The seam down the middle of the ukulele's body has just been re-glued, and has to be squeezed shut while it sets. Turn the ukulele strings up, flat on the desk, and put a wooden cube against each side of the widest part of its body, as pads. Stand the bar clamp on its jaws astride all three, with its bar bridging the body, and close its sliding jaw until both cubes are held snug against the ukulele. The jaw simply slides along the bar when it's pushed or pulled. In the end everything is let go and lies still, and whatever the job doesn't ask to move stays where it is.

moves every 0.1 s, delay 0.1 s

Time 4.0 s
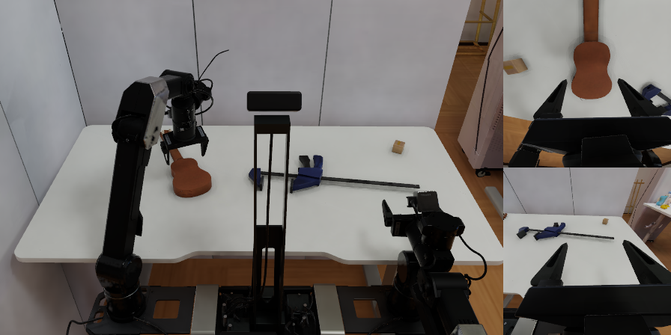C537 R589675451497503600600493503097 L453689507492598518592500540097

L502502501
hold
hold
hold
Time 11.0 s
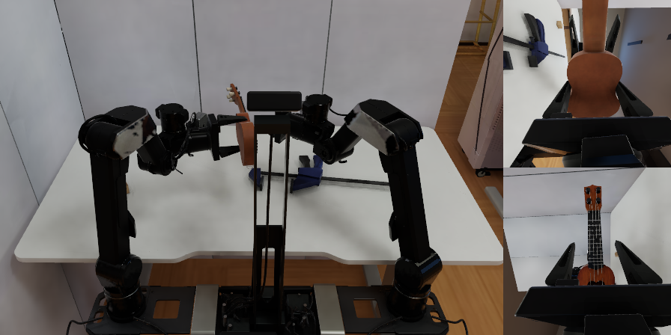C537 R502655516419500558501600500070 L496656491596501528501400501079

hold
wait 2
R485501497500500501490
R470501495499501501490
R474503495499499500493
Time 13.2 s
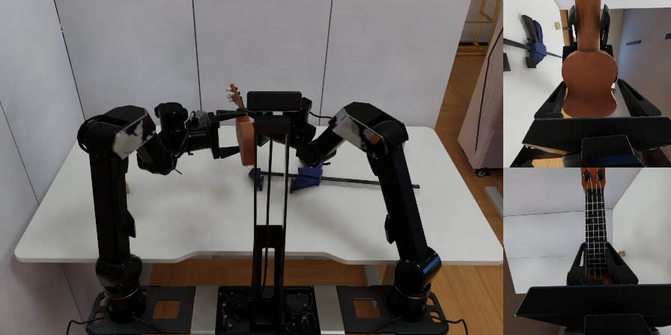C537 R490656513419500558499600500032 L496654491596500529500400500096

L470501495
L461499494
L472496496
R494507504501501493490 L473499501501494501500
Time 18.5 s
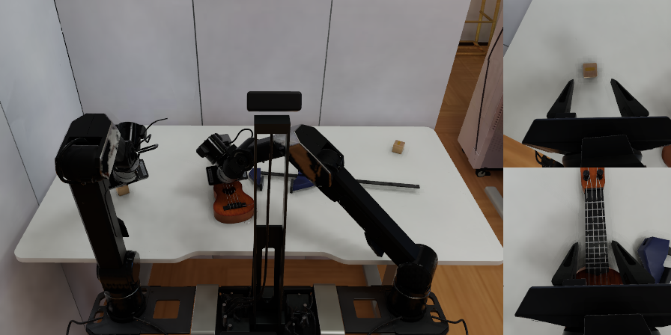C537 R479703507481569570596500527059 L413694487469577556588500548071

R499455496
R510445507500502502500
R523449518500505502500
R534470526499507500511
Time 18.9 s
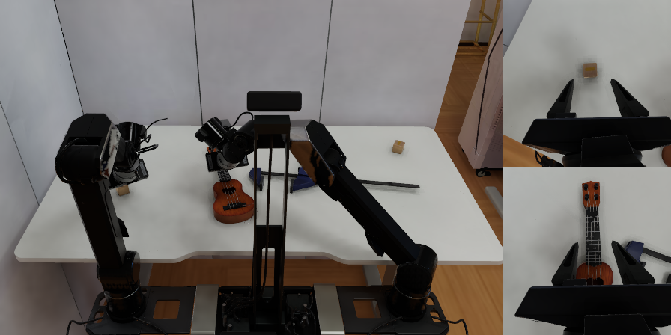C537 R481689507482569570596499526059 L413694487469577556588500548071

R534486528499507500511
R532494525498506500506
R521497516499503499500
R522497516499504500500
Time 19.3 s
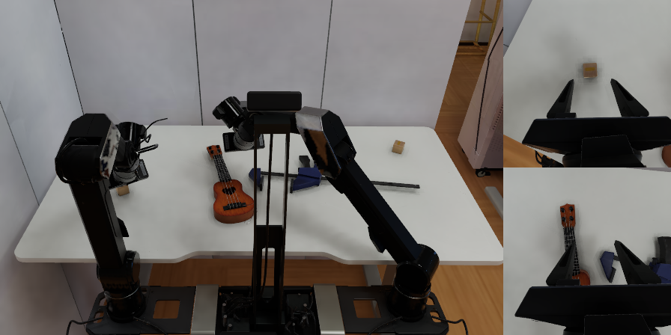C537 R493683517487570570598500518069 L413694487469577556588500548071

R526499518499504500500
R533499524499506500500
R524499518500505500500
R523499515500504500500
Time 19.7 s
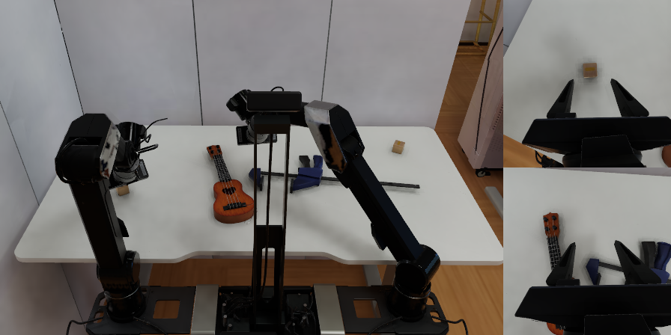C537 R502683524492572569599499513069 L413694487469577556588500548071

R526501516499504500500
R535500521499506500500
R525499516500504500500
R524500513499504500500
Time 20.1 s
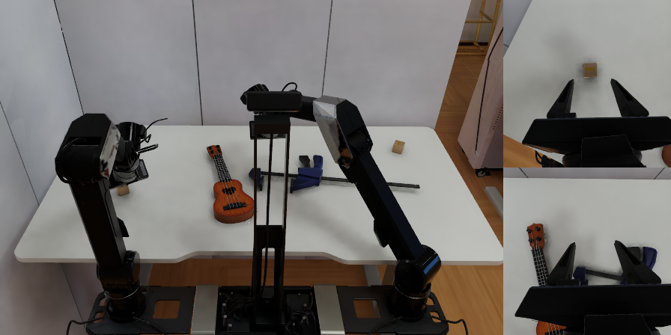C537 R512683530496572569600499507069 L413694487469577556588500548071

R527500513499504500500
R537501518499506500500
R527500513500504500500
R526500511500504500500
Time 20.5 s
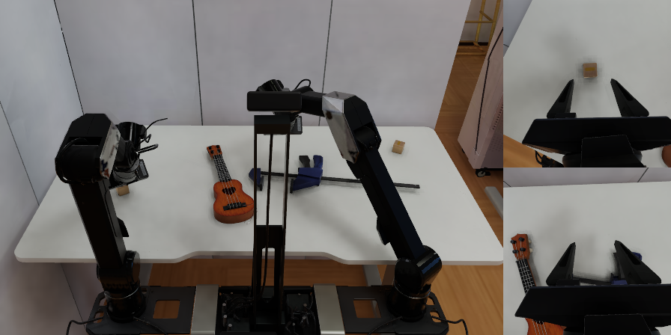C537 R522683535500573568600499502069 L413694487469577556588500548071

R529500511499504500500
R538500514499506500500
R527499511500505500500
R526500508500504500500
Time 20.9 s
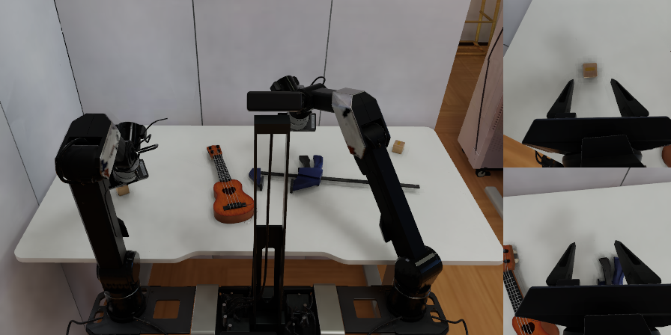C537 R533683539504574567600499496069 L413694487469577556588500548071

R530501508500504500500
R540500510499506500500
R528499508500505501500
R526499506500504501500
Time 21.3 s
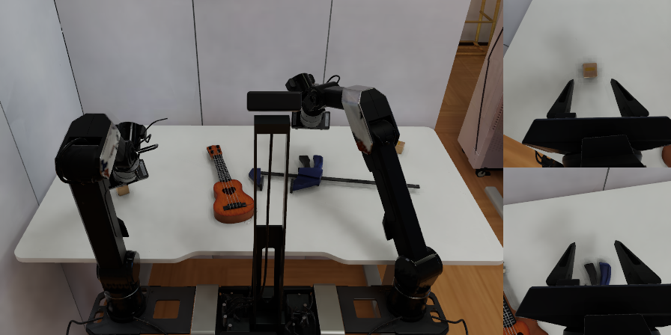C537 R544684543508574567600499490069 L413694487469577556588500548071

R530501505499504500500
R540501506499506500500
R529500505500505500500
R528500503500504500500
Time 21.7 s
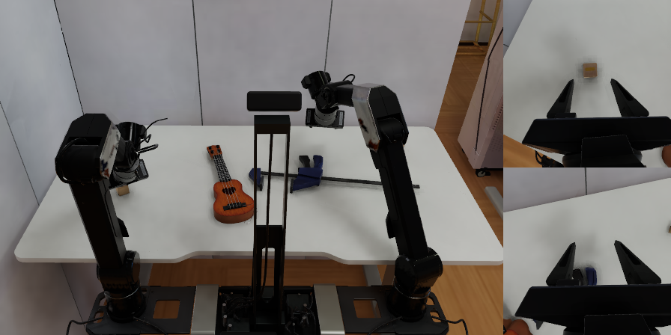C537 R555684545511575565599499485069 L413694487469577556588500548071

R531500502500504500500
R541500503500506501500
R529499502500505501500
R528500500500504500500
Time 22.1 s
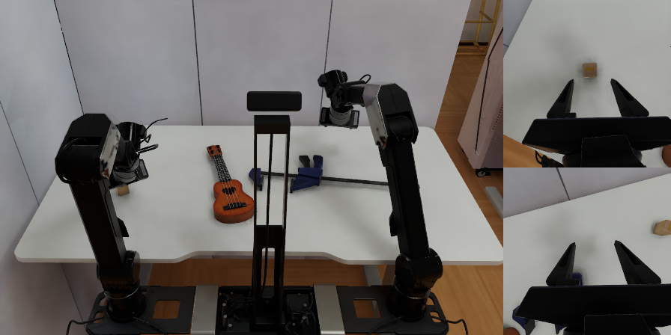C537 R567684546514575564598499479069 L413694487469577556588500548071

R531501499500504500500
R540501499500506500500
R529500499500505500500
R527501498500504500500
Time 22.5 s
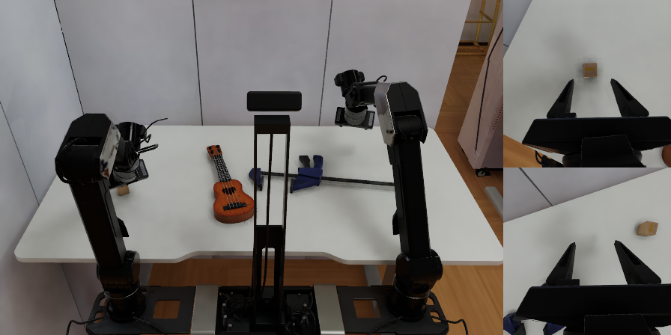C537 R578685546518576563596499474069 L413694487469577556588500548071

R531502496500504501500
R540503495499506501500
R529501496500505500500
R526502495500505500500
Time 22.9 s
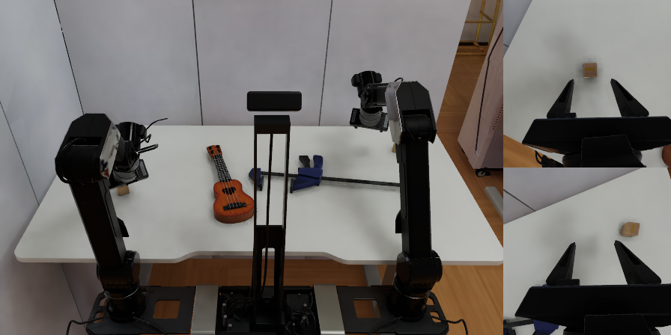C537 R589686544521576561595499468069 L413694487469577556588500548071

R530504493500505500500
R536505492500505500500
R528504493500504500500
R520506494500503500500
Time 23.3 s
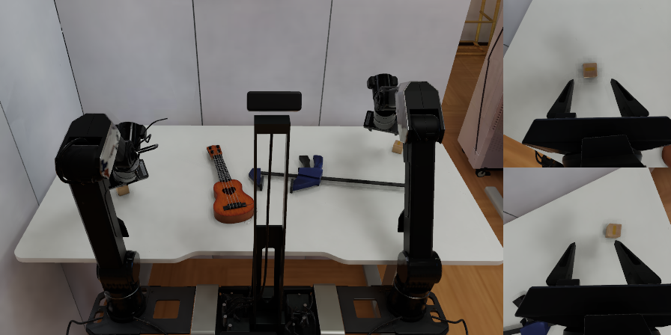C537 R600687542525576560593499463069 L413694487469577556588500548071

R516508495500503501500
R514509495
R513508495
R510506496500502500500
